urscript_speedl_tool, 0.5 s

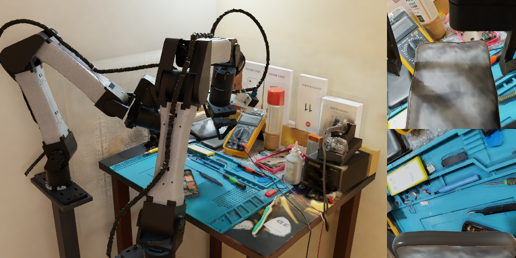R 60 436 1104, -9 94 34, 31 35 -88, 93. L -1 445 1084, 79 43 44, 31 34 -89, 70. Camera 592, 0 38 93, 100 0 0

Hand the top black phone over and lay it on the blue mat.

speedl(in_tool([-0.001, 0.001, -0.001, 0.00, 0.00, 0.00]), a=5) # right
rq_move(97) # right
speedl(in_tool([0.000, 0.001, 0.000, 0.00, 0.00, 0.00]), a=5) # left
rq_move(97) # left
